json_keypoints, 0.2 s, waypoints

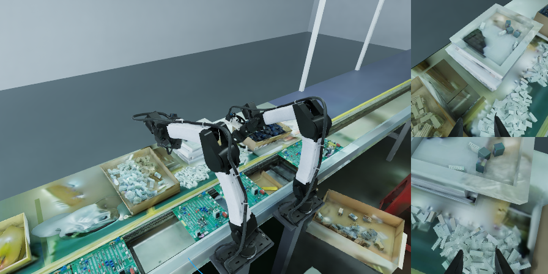R 441 -153 118, 65 17 -74, 33 -94 7, 33. L 497 151 187, 53 -52 -67, -70 -71 0, 33. Camera -310 550 824, 67 -48 -56, -58 -82 0
{"right": {"points": [363.6, -173.5, 207.3, 432.4, -127.8, 116.3, 449.8, -177.5, 119.9]}, "left": {"points": [434.0, 213.5, 266.9, 478.9, 132.0, 186.6, 515.9, 169.3, 186.7]}}

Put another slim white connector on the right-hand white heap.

{"right": {"points": [427.8, -158.9, 234.7, 488.8, -105.4, 142.6, 517.4, -147.2, 151.6]}, "left": {"points": [434.0, 213.2, 267.0, 479.2, 132.1, 186.8, 515.6, 168.7, 186.8]}}
